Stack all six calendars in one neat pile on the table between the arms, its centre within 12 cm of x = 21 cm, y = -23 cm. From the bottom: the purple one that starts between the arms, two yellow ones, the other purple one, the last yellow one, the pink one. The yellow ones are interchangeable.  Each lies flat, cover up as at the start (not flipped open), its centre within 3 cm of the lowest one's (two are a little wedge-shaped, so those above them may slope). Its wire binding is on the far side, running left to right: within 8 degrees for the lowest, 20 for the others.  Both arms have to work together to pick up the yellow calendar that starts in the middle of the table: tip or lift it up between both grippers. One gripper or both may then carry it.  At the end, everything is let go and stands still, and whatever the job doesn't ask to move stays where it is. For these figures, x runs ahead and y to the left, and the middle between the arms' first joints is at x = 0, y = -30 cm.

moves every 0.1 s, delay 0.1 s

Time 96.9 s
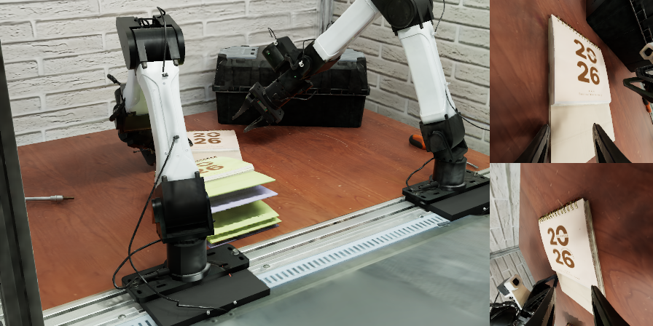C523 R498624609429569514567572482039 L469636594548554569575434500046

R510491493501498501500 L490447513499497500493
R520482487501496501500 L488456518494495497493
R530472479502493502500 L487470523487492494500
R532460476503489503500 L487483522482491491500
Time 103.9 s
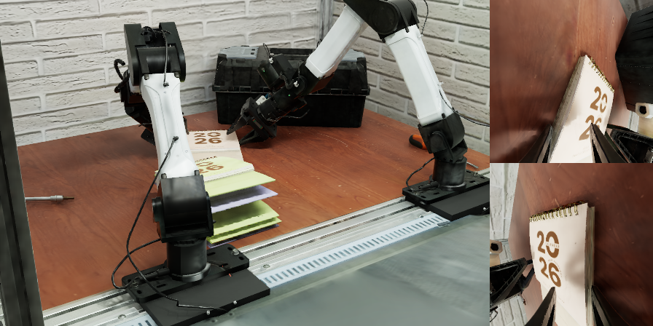C523 R494634611428567517568573501039 L467638612543568560555428541039

R477407495506497513500 L532420503507510493500
R478402494506497513500 L532416502506509493500
R480399489505496512500 L533415496505509493500
R482398485504495511500 L534417490503509493500
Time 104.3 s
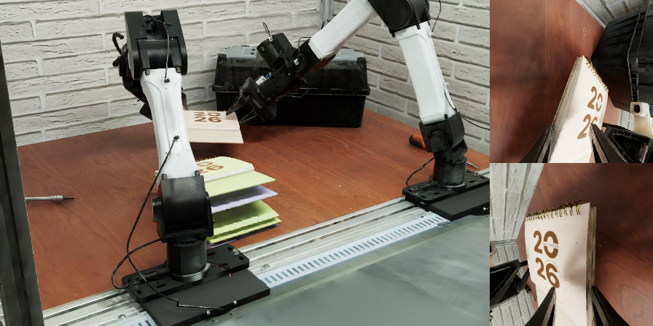C523 R494620612428567519568573501039 L467620614542565563556427538039

R484405462503492511500 L535428465501508492500
R486412440502488512500 L535439441500506492500
R486429420501484512500 L535459418498505491500
R485442411500482513500 L531475411497504490500
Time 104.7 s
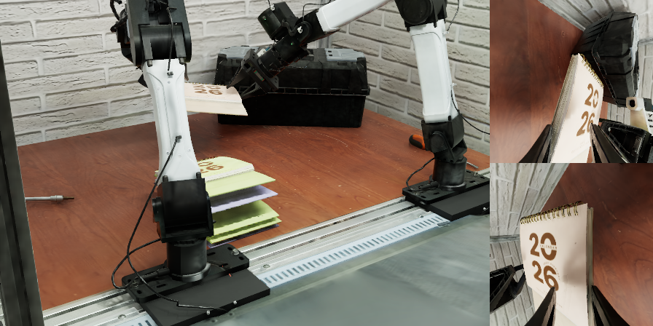C523 R494602604427567516568573504039 L468601604541564565556426538039

R487456409499482513500 L530489413498504490500
R488463410498483513500 L529497416498504490500
R488463412498484513500 L527497418500503491500
R487459413498485515500 L525492419502503491500
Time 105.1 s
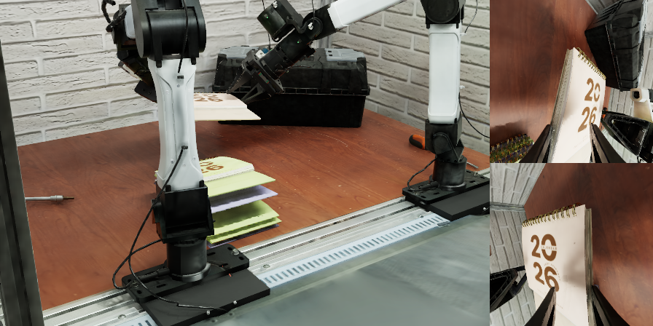C523 R495600579428569502569572512039 L470600573538568563552428546039

R487457414498485516500 L524490419502503491500
R488458415497486516500 L525491418502504490500
R488458422497487516500 L525492424502505490500
R488459429496489516500 L526495428502505489500
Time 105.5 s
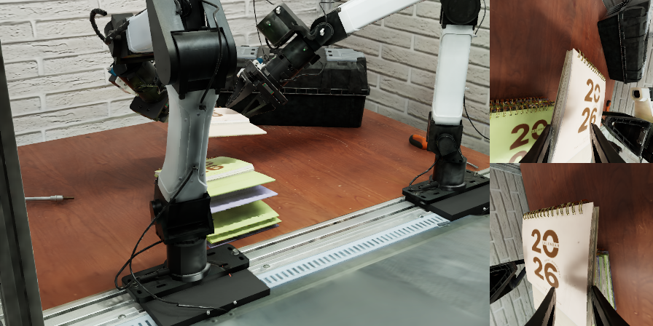C523 R495599553429569489567572521039 L471599546533568565549429550039

R487463441496491516500 L525499440502506489500
R486468449496493516500 L525504449501506489500
R485476461497495516500 L524511463501507488500
R483482469497497516500 L523516472501507488500
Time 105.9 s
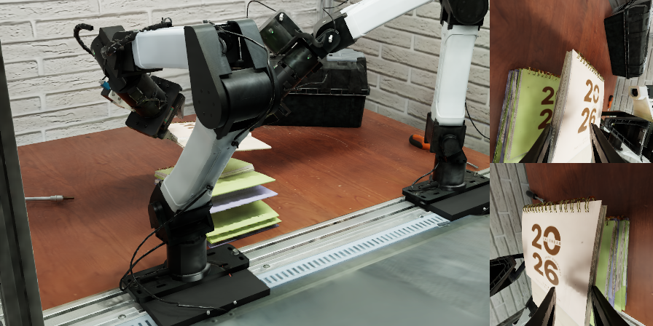C523 R496600535431569479564572526039 L471600528530568567546428552039

R482487480497498515500 L522518484502507488500
R481490487497499514500 L520516492503507489500
R481484491497500514500 L519506498504507490500
R480475491497500515500 L516496502506506491500
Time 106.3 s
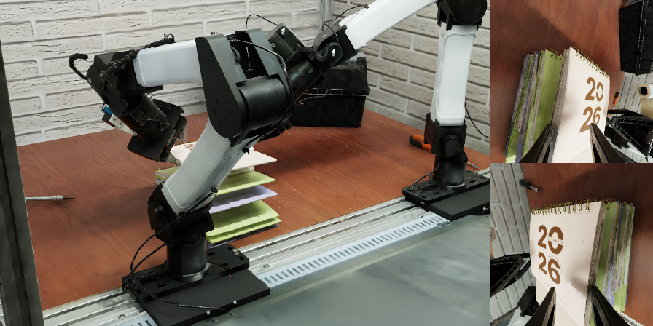C523 R497606530432570477564572527039 L473609521533570563544430556039

R480469491497500516500 L515490504507506491500
R481468491498500516500 L515489504507506491500
R481468491497499516500 L515490503506506490500
R482468491497499515500 L516490502506505490500
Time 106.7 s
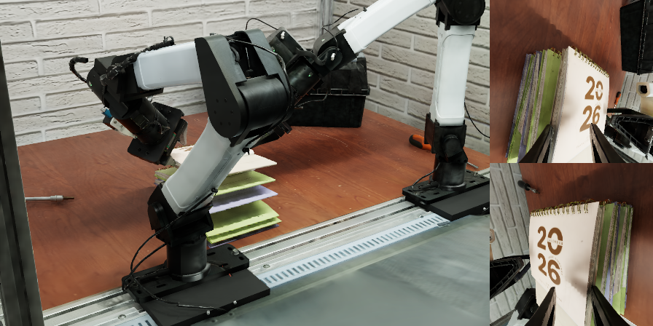C523 R496607531431569478564572527039 L473610521533570563545430555039

R482468490497499515500 L516490502506505490500
R482468490497499515500 L516489502506505490500
R482468490497499515500 L516490502506505490500
R482468490497499515500 L516490502506505490500
R483477492495498512500 L516495502503504489500
R483486494493497509500 L515501502500502488500
R485491495493497508500 L514505502500502488500
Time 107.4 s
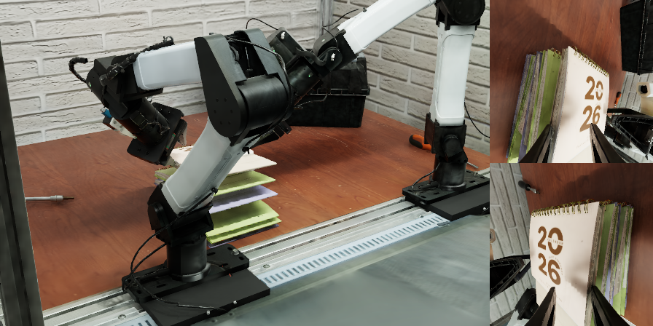C523 R496607531431569478564572527039 L473610521533570563544430556039

R487493494494498508500 L513508501500502490500
R490493493496498508500 L511509500501502492500
R492496495497499507500 L509508500501501494500
R495496498498500505500 L505505500501501496500
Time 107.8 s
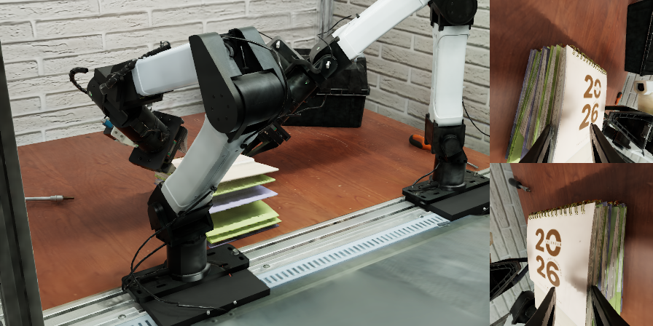C523 R496612531434571475566571525039 L473615520535571561541430558039

R497497500499501504500 L501502500500500497500
R502497504499502502500 L496499498500500498500
R507497507 L492498495
R511495508 L490495493
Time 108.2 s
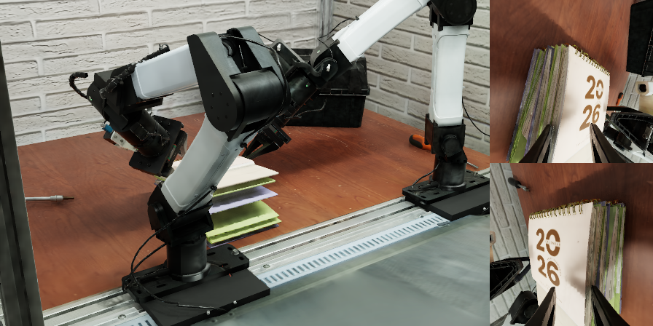C523 R497613532433570475566571525039 L473616520534572561540430559039

R514491509 L489492492
R514478510501501503500 L489483493502503500500
R514470510501501504500 L490478493503503500500
R513461508501500504540 L493469494503504500540
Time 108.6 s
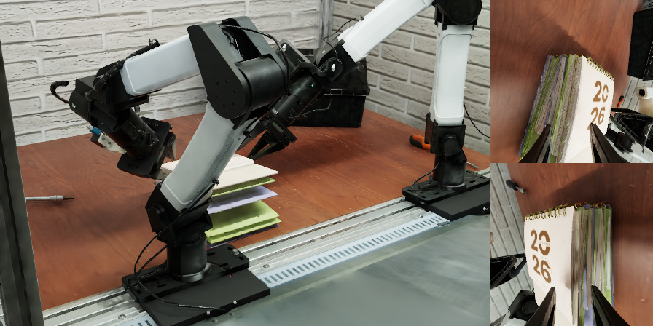C523 R500611534433569475565572524039 L467615517532573561540432561039

R513455507501500503540 L496463494503504499540
R514456508501500502536 L496461491502504497536
R516455510501500502516 L495463488501503496516
R519465511501500500508 L495471486500503494508
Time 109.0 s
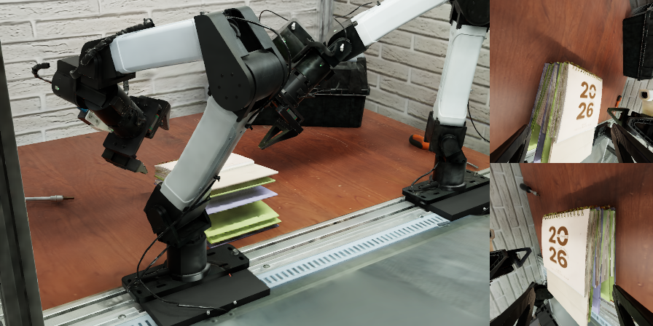C523 R503602536431568475564573524089 L462605516530573562543432559089

R522475511 L498476486500503494500
R517484506 L503484489501503494500
R512489503 L507489494502503495500
R506489500 L509492497502503495500
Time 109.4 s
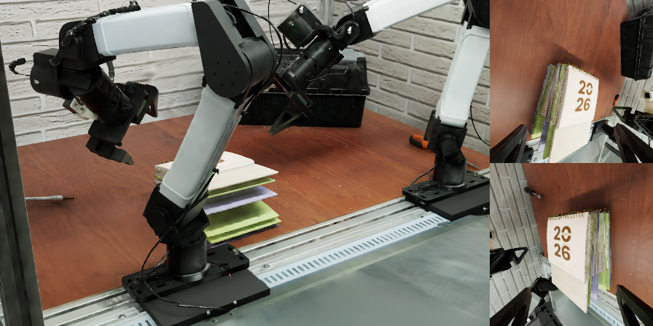C523 R507597540432569475565572524093 L458600513531573561543432560093

R504488500 L507492500502502495500
R502487501 L505492501502501496500
R502486501 L504492501503501496500
R501486501 L503492501503501496500
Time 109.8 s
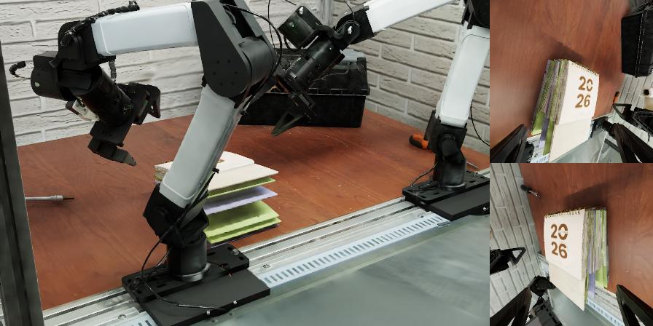C523 R508597539433570475566571524093 L459600512532573560543432560093

R501486501 L503492501503500496500
R501486501 L503492501503500496500
R501486501 L503491502503500497500
R501486501 L503491502502500497500
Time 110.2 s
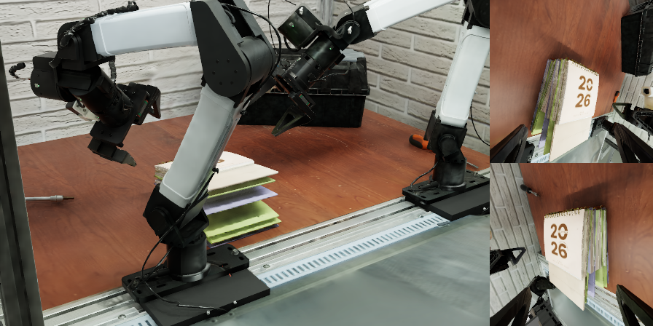C523 R508597539433570475566571524093 L460600512533573560543432559093

R501487501 L503491502502500497500
R500490501 L503492501502500497500
R500495501 L503492501502499496500
L503492501502499496500
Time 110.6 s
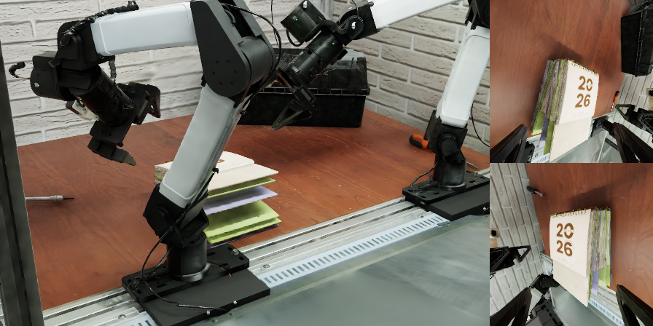C523 R509594539431568475564573525093 L459600512533573560543432559093

L503492501502500496500
L503492501502500496500
L503492501502500496500
L503492501502500496500
L503492502502500497500
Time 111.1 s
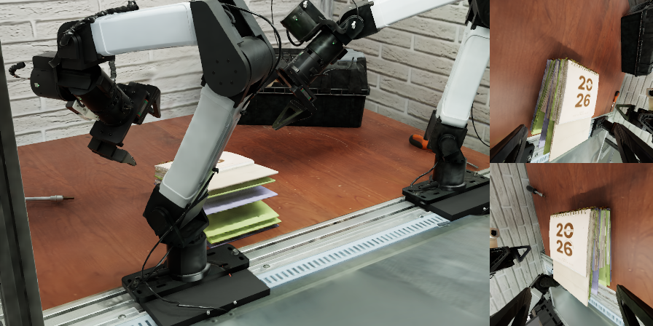C523 R509594539431568475564573525093 L460600512533573560543432559093

L503494501502500497500
L503495501502500497500
L503495501502500497500
L502495501502500498500
L502495501502500498500
L502495501502500498500
L502495501502500498500
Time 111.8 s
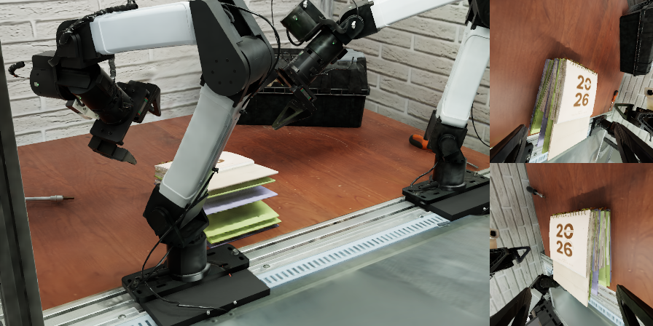C523 R509594539431568475564573525093 L460599512534573560543432559093

L502495501502500498500
L502495501
L501497500
hold
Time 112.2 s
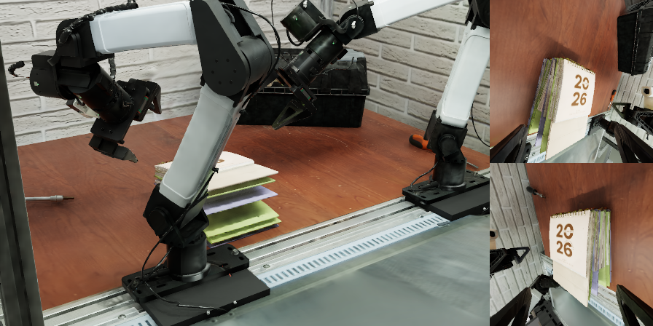C523 R509594540431569476564573525093 L460598512535572561542430558093

hold
hold
hold
hold
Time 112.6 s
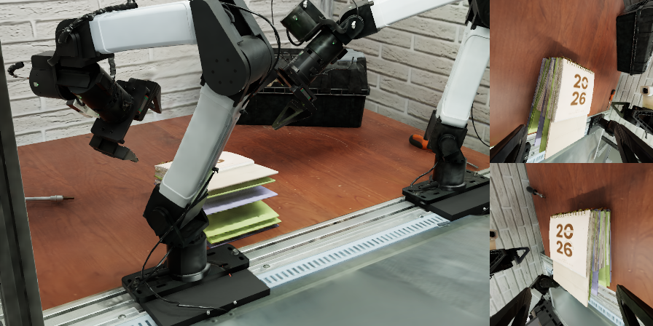C523 R509594540431569476564573525093 L460598512535571561542430558093

done
